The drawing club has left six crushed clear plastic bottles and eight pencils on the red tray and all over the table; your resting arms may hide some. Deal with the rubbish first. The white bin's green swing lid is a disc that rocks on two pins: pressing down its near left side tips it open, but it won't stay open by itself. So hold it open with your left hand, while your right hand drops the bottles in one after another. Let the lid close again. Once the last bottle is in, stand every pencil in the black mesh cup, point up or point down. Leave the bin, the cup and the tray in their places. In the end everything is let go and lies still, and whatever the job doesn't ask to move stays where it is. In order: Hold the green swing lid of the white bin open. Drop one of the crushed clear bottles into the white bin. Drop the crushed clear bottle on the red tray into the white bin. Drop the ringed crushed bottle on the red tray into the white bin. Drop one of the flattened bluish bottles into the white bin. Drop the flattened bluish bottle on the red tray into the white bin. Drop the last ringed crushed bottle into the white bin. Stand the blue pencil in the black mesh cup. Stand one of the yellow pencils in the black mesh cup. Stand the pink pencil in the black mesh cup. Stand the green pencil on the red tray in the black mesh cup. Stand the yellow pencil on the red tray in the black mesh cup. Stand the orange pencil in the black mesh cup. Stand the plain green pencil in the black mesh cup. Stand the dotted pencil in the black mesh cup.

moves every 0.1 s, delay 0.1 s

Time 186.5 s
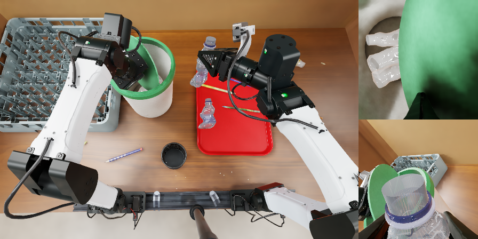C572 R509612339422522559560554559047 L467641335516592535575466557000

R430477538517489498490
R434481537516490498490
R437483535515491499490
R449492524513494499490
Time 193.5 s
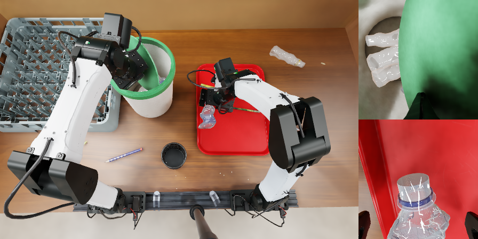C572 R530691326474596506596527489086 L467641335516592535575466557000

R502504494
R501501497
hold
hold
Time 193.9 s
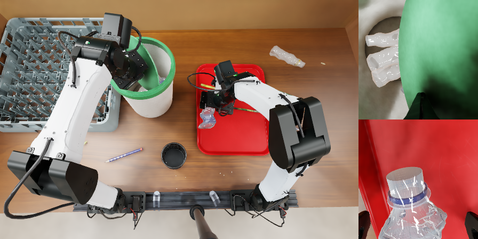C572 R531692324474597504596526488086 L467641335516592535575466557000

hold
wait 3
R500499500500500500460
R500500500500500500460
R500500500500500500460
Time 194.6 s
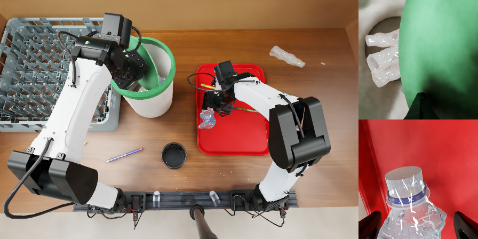C572 R531693324474597504596526488057 L467641335516592535575466557000

R500500500500500500460
R499499501500500500460
R499499501500500500460
R499499501500500500460
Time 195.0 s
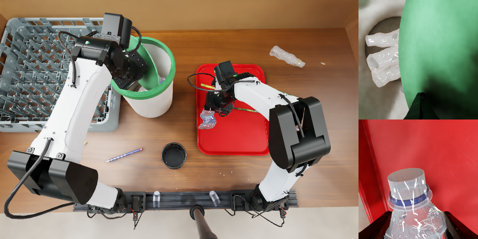C572 R531693324475597504596526488047 L467641335516592535575466557000

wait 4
R503480503503500501490
R507460506505499502490
R500441510513496505490
R491429519522493509490
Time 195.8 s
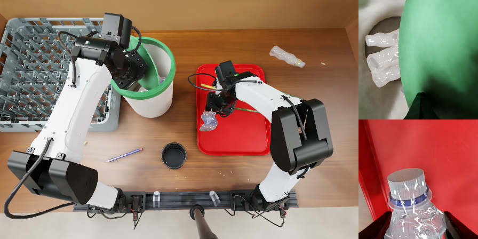C572 R531689322475597503596525488046 L467641335516592535575466557000

R480421523530489514490
R471419525534485517490
R472415525535484517490
R475415522533484516490
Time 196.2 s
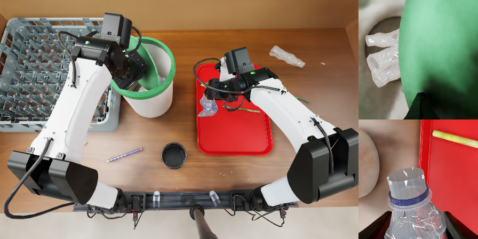C572 R526661332459584535591540510046 L467641335516592535575466557000

R480415523530485514490
R484411525530485513490
R485422530527485512490
R487434535523486511490
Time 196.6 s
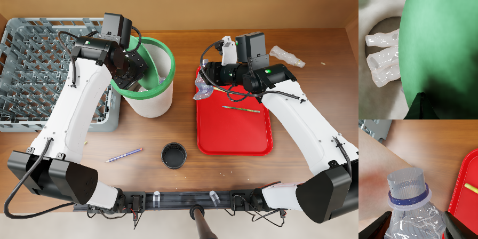C572 R520640339445567549583546531046 L467641335516592535575466557000

R483435533522485511490
R477435532522484511490
R465435526522484512490
R456433523523484514490
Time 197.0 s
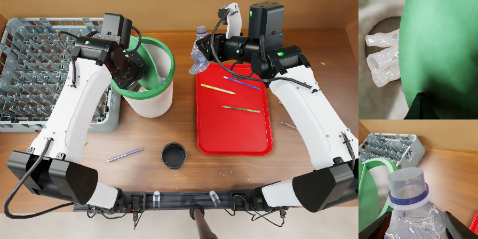C572 R513614352430542557571544555046 L467641335516592535575466557000

R445453517520487512490
R435474511516489510490
R431511503507493506490
R434536500502496503490
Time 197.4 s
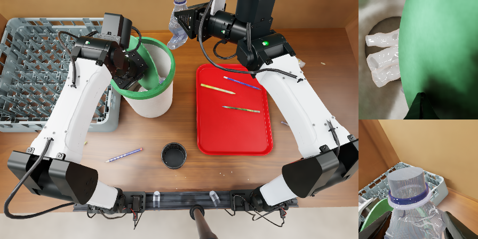C572 R496599355419520555558536573046 L467641335516592535575466557000

R452549496
R468560496495502498490
R485555498495504497490
R494546499495504498490
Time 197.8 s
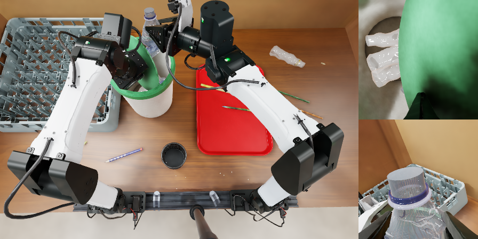C572 R479608351416515552553535577046 L467641335516592535575466557000

R501522499498502499490
R507499499501501500490
R506491500503501500520
R505491500503501500520
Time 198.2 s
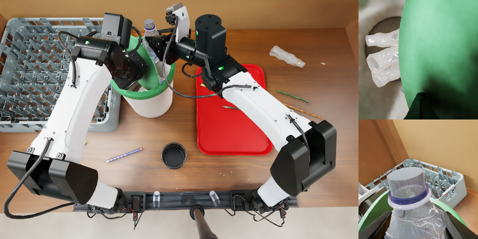C572 R478615351417517553555536575047 L467641335516592535575466557000

R505491499503501500517
R505491499
R505491499
R505491499
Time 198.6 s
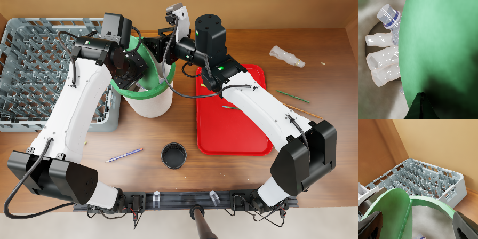C572 R478614351417517553555536575065 L467641335516592535575466557000

R504492499
R503496500
R502500501
R501503501
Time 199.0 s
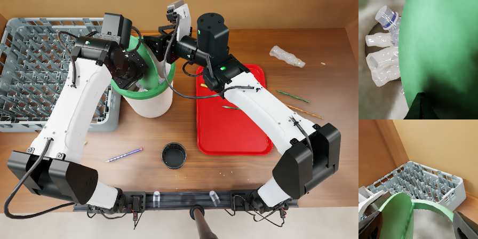C572 R479612350417515554555534576065 L467641335516592535575466557000

R501503501
R501503501
R501503501
R501502501
R501502501
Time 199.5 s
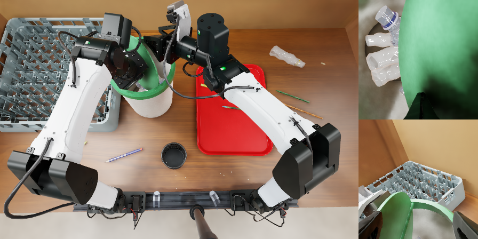C572 R479612350417515554556534576065 L467641335516592535575466557000

hold
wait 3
R516494494501500501500
R532487487
R551489487497504504527
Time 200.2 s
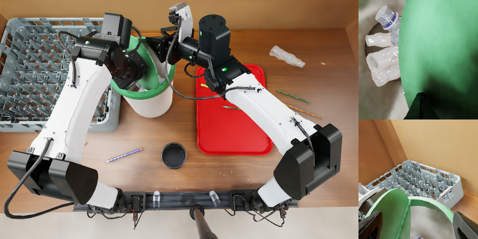C572 R482613350418516555557534575065 L467641335516592535575466557000

R560492487493506506527
R565512498484512509513
R566528509478517511500
R567539515473521513500
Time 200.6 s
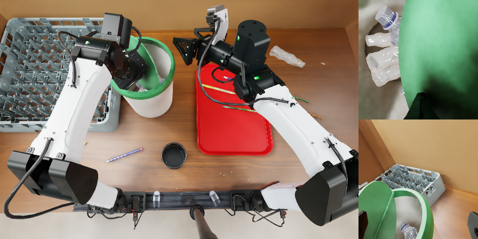C572 R505612349425517564565541564091 L467641335516592535575466557000

R568541517472523514500
R569549520470526515500
R570559523468528516500
R571556523469529518500
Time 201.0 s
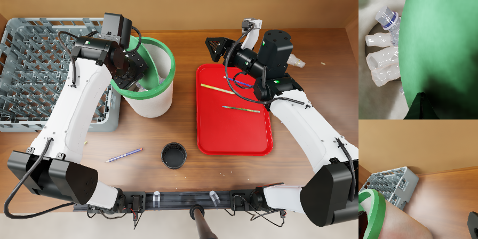C572 R529626355442529576571563531091 L467641335516592535575466557000

R571554525471531519500
R572551523472532520500
R572547521473534520500
R574543521474535520500
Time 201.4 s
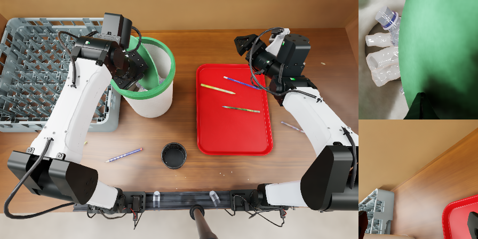C572 R555641362462543582563577488091 L467641335516592535575466557000

R575535524477537520500
R576531526479539520500
R576533525480540520500
R577536523480541520500
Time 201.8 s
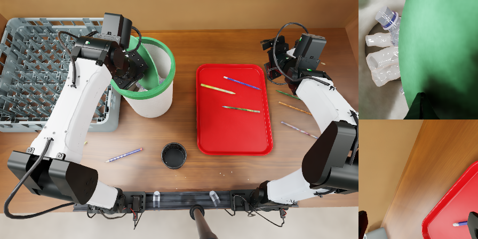C572 R580654367484561578535577447091 L467641335516592535575466557000

R577537522479542520500
R576536522480543519500
R575535522482543518500
R565531519485539515500
